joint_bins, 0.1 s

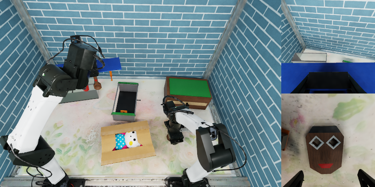R joints 15 90 54 -55 4 96, 245 -253 41, -1 -9 -100, -99 -16 2, 88. L joints -40 99 138 -73 -48 -26, 364 163 469, 90 20 -39, 21 -98 0, 56. Camera -132 -48 875, 64 -2 -77, -1 -100 2

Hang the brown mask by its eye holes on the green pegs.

128 128 126 130 128 128 239 128 128 128 128 128 128 39
